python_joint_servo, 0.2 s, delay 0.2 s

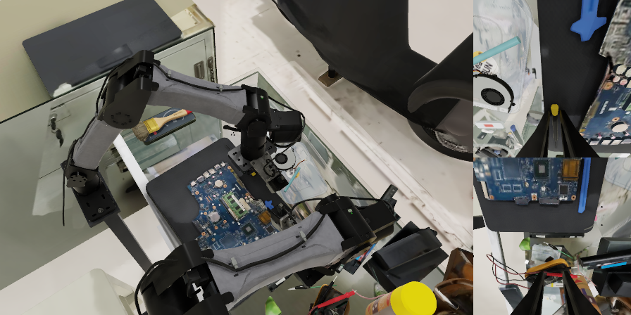R joints -7 98 83 -76 -5 -102, 305 -250 133, -2 10 -99, 100 8 -1, 28. L joints -29 125 100 -65 0 56, 368 28 44, 1 1 -100, -100 -8 -1, 17. Camera 78 -343 872, 29 43 -85, 84 -55 0
right.servo_j([-0.127, 1.713, 1.455, -1.331, -0.082, -1.778])
right.gripper.move(0.028)
left.servo_j([-0.512, 2.178, 1.751, -1.131, 0.000, 0.972])
left.gripper.move(0.017)

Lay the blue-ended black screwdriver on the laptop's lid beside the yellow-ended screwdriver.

right.gripper.move(0.027)
left.servo_j([-0.451, 2.016, 1.847, -1.234, 0.010, 1.049])
